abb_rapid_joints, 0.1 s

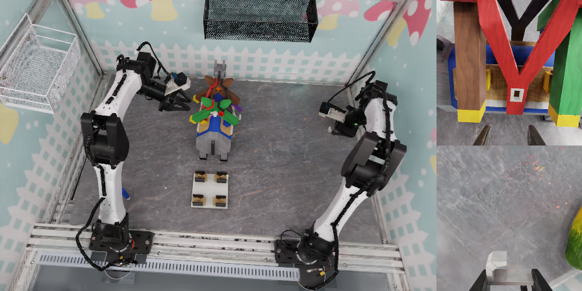R joints -22 120 105 -63 -15 -87, 433 -434 105, 26 17 -95, 89 -42 18, 37. L joints -5 126 119 -74 57 80, 438 120 194, 0 -84 -54, -100 0 0, 32. Camera -145 -12 944, 49 2 -87, 6 -100 1
T_ROB_R: MoveAbsJ [-22.4,120.2,105.0,-63.2,-15.1,-87.1], vmax, fine, tool0;
T_ROB_R: g_MoveTo 36.9;
T_ROB_L: MoveAbsJ [-5.4,126.4,119.2,-74.2,57.3,80.3], vmax, fine, tool0;
T_ROB_L: g_MoveTo 31.9;

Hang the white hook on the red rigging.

T_ROB_R: MoveAbsJ [-19.7,98.0,76.8,-35.1,-25.5,-82.1], vmax, fine, tool0;
T_ROB_R: g_MoveTo 0.0;
T_ROB_L: MoveAbsJ [-3.2,118.6,120.1,-79.3,54.6,79.6], vmax, fine, tool0;
T_ROB_L: g_MoveTo 32.3;
